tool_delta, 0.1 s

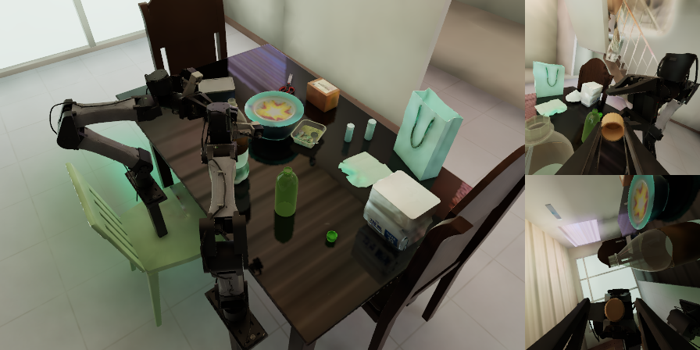R -112 664 886, -2 22 97, -18 96 -22, 60. L -153 666 912, 87 -11 -48, -49 -28 -83, 29. Camera 1038, 0 72 69, 100 0 0

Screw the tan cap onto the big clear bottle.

R483502510499502500486 L500500500500500500486
